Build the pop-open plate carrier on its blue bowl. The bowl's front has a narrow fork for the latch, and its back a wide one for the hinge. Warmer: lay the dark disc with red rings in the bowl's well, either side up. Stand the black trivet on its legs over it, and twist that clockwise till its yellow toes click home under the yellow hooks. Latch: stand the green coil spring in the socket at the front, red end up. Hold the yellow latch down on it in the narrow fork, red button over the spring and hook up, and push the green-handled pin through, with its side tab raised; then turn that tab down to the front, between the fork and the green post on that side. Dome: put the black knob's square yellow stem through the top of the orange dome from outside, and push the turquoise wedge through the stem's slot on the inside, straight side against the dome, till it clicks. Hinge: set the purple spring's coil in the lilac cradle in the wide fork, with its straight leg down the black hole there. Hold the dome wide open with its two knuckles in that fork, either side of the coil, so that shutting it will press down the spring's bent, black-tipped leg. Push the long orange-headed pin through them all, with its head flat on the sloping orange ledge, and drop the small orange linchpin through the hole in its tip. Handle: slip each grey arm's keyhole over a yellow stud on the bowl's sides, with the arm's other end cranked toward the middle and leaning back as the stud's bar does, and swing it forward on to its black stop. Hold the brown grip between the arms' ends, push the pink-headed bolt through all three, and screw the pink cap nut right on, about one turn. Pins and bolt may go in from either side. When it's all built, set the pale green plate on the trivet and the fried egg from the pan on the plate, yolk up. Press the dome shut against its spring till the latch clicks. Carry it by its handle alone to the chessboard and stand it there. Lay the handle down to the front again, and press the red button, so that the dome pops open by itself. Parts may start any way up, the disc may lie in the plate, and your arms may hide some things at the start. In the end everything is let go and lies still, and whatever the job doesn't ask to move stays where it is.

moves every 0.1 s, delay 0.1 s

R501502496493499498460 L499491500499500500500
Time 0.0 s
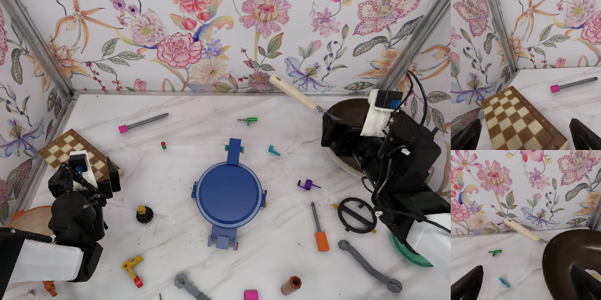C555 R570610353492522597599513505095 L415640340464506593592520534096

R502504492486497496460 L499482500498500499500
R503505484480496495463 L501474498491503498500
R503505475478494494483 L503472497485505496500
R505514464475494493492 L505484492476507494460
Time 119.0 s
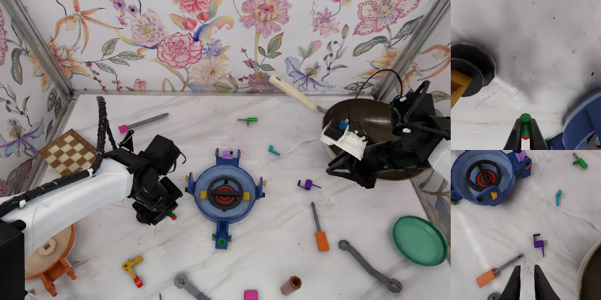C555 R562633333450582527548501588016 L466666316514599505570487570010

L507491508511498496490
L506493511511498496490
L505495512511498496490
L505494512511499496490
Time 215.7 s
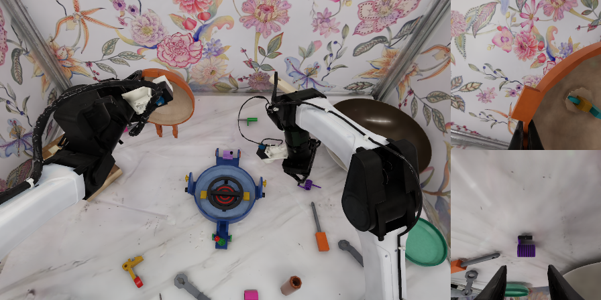C555 R556663345531594487538500593045 L455596369519498598539592495005

R499517513507499503500
R502514510506499502500
R504510507505500501500
R505509502
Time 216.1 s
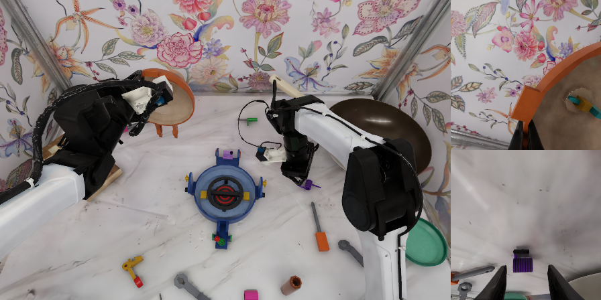C555 R556669346530595489537498593045 L455596369519498598539592495005

R505506501502500501500
R505504502502500501500
R505503502
R505503500501499500500
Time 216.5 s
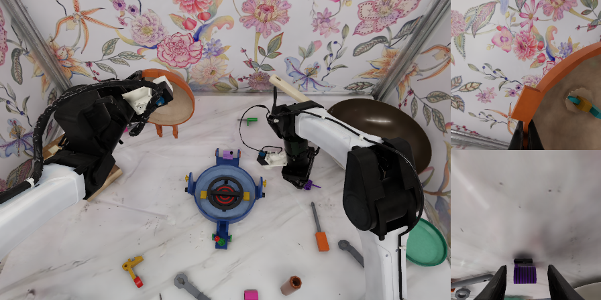C555 R557672345531594488538499593045 L455596369519498598539592494005

R505503499
R504502499
R504502499501500500500
R504499501
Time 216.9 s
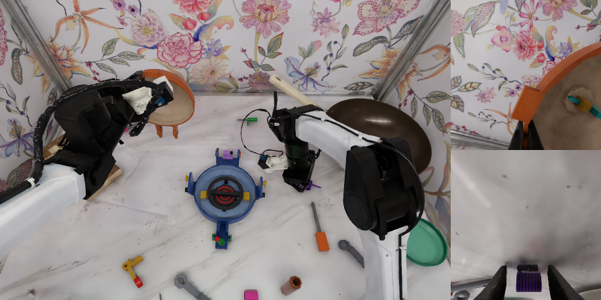C555 R558674344531594486537501593045 L455596369519498598539592494005

R504497501
R504497502
R504497502
R504497502
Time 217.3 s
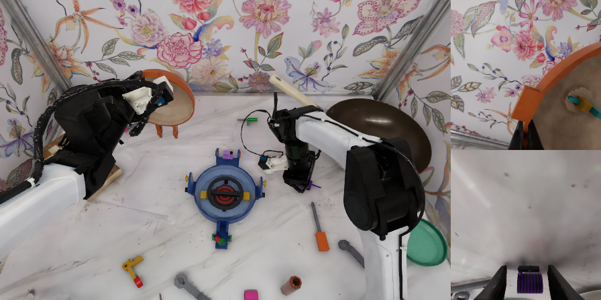C555 R558674344531594487537501593045 L455596369519498598539592494005

R504497502
R503497502
R503497502
R502498502
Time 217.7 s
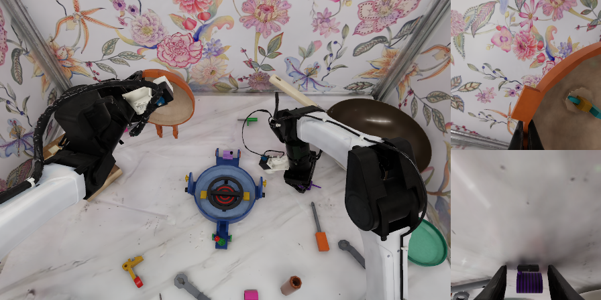C555 R559674343531594487538501593045 L455596369519498598539592494005

R500497502
R499498502
R499498501
hold
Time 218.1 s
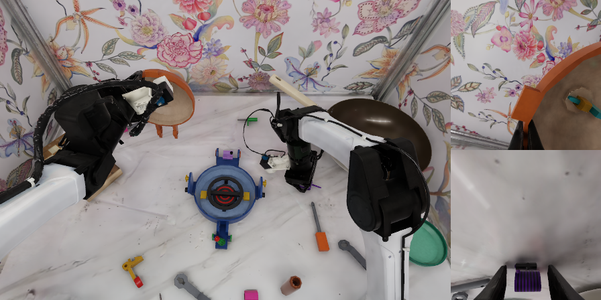C555 R559674344531594488538500593045 L455596369519498598539592494005

hold
hold
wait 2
R500500500499500500460
R500500500499500500460
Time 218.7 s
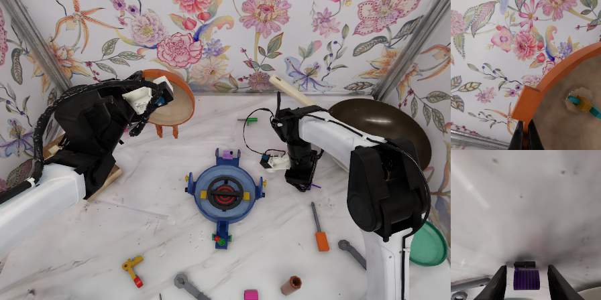C555 R559673344531594488538499593025 L455596369519498598539592494005

R500500500499500500474
R500500500499500500475
R500500500499500500475
hold
hold
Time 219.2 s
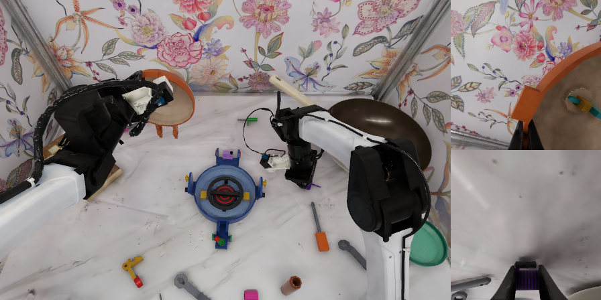C555 R559673344531594488538499593025 L455596369519498598539592494005

R500502498
R500502498
R500502498
R500502499
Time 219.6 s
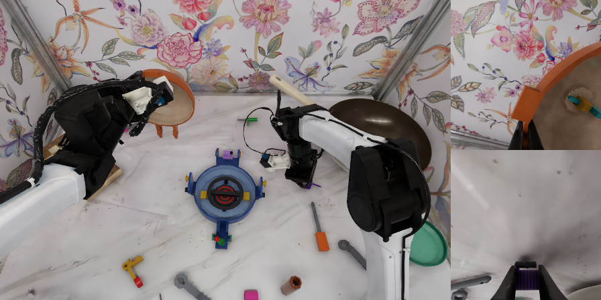C555 R559673344531594488538499593025 L455596369519498598539592494005

R500502500
R500503500
R500503500
R500503499
R500503499
R500503499
R500503499
R499495499501501501490
R499488499503503502490
R496482500509507506490
R493476501515510509490
R486470504521513512490
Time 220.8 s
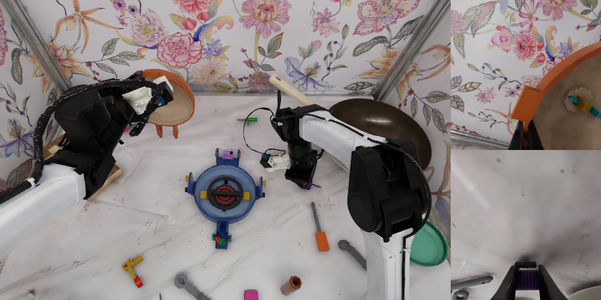C555 R559672342529595488540499592025 L455596369519498598539592494005

R480466512526515514490
R473467517527516516490
R470470518526516516490
R465471519526516516490
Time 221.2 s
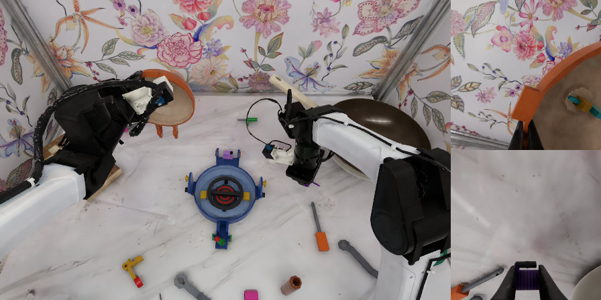C555 R555664344517598505552486584025 L455596369519498598539592494005

R462469520526516517490
R460467521527517517490
R459465523527518518490
R457465524528518518490
